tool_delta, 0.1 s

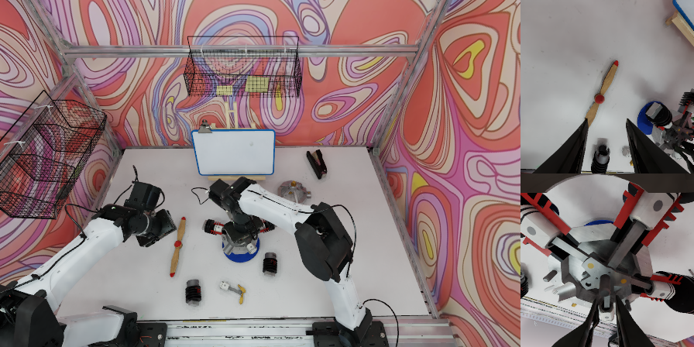R -45 788 382, 3 100 -2, 85 -1 53, 21. L -292 756 393, 10 93 36, 85 -27 45, 48. Camera 881, 0 77 64, 100 0 0

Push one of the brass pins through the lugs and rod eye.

R498498479500500498501 L500500500
